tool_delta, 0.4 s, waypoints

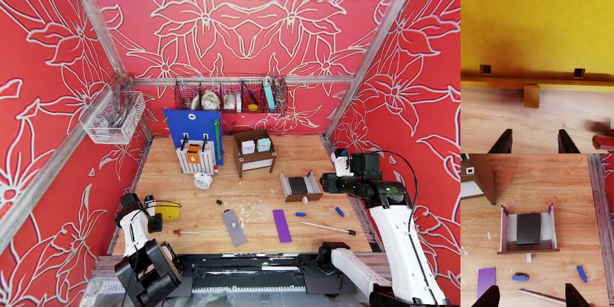R 368 594 384, -1 77 64, 100 0 1, 59. L -332 812 294, -3 98 21, 98 -1 20, 40. Camera 862, -1 75 66, 100 1 0

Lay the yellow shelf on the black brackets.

R500500500500500500501 L519494520501523504501
